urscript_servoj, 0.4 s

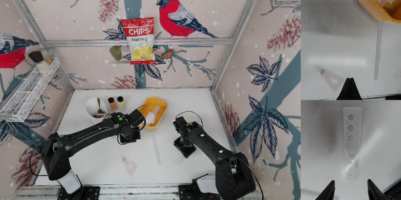R joints 19 76 49 -63 2 73, 188 -245 64, -2 -2 -100, -81 -58 3, 52. L joints -50 99 81 -60 -2 -58, 240 29 123, 16 -15 -98, 11 -98 17, 0. Camera -130 -65 892, 65 0 -76, -1 -100 -1
servoj([0.3348, 1.3252, 0.8478, -1.1031, 0.0285, 1.2817]) # right
rq_move(107) # right
servoj([-0.8808, 1.7200, 1.4197, -1.0422, -0.0340, -1.0077]) # left
rq_move(255) # left

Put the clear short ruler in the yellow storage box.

servoj([0.3311, 1.3014, 0.8202, -1.0738, 0.0096, 1.2689]) # right
rq_move(108) # right
servoj([-0.8706, 1.7426, 1.4436, -1.0322, -0.0454, -0.9866]) # left
